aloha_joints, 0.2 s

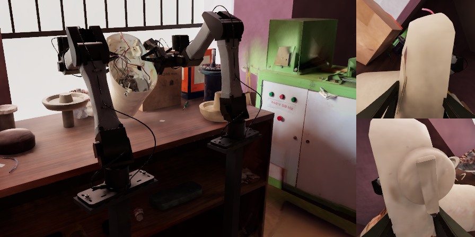R joints -11 100 55 38 -85 41, 396 -157 254, 27 96 -1, 64 -19 -75, 57. L joints -16 127 97 22 86 -41, 436 -53 267, -22 -98 -1, -66 14 74, 62. Camera -697 708 488, 68 -66 -32, -70 -72 0
[-0.286, 2.213, 1.692, 0.392, 1.509, -0.708, 0.67, -0.195, 1.754, 0.966, 0.667, -1.492, 0.722, 0.62]

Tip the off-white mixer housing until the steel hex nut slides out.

[-0.355, 2.190, 1.626, 0.520, 1.499, -0.451, 0.23, -0.173, 1.723, 0.908, 0.766, -1.496, 0.435, 0.20]
